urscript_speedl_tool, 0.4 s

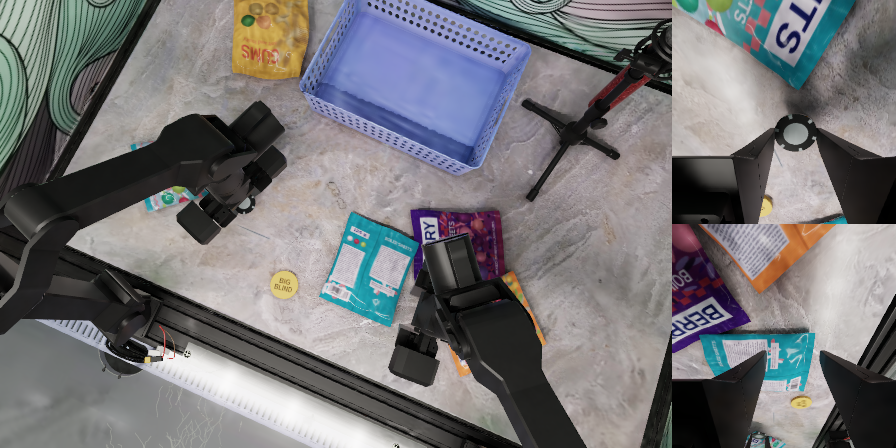R 113 686 -9, -24 97 6, -35 -3 -93, 48. L -164 722 173, -2 100 -3, 68 4 73, 35. Camera 761, 0 98 18, 100 0 0

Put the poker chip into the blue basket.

speedl(in_tool([0.000, 0.000, 0.000, 0.00, 0.00, 0.00]), a=5) # right
rq_move(110) # right
speedl(in_tool([-0.007, 0.035, -0.085, 0.00, 0.00, 0.00]), a=5) # left
rq_move(255) # left
